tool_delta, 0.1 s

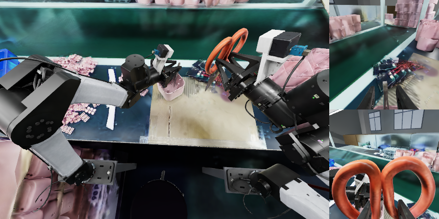R 143 269 237, -56 2 83, 83 5 56, 37. L 33 433 356, 82 16 55, 56 0 -83, 31. Camera 565, -3 93 37, 100 3 0

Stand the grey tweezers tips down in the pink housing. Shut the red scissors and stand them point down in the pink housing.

R500500500500500500463 L490503497500498500501
